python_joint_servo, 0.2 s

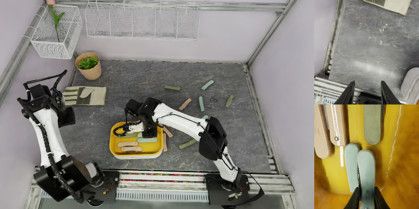R joints 61 125 113 -79 0 -34, 202 68 109, -2 0 -100, 100 7 -2, 23. L joints 32 73 69 -73 3 13, 215 427 192, 23 8 -97, 31 -95 0, 40. Camera -96 43 936, 48 -1 -88, 2 -100 2
right.servo_j([1.063, 2.189, 1.976, -1.370, -0.006, -0.586])
right.gripper.move(0.023)
left.servo_j([0.564, 1.267, 1.213, -1.268, 0.060, 0.233])
left.gripper.move(0.040)

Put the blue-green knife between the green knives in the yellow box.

right.servo_j([1.061, 2.198, 1.969, -1.361, 0.013, -0.568])
right.gripper.move(0.005)
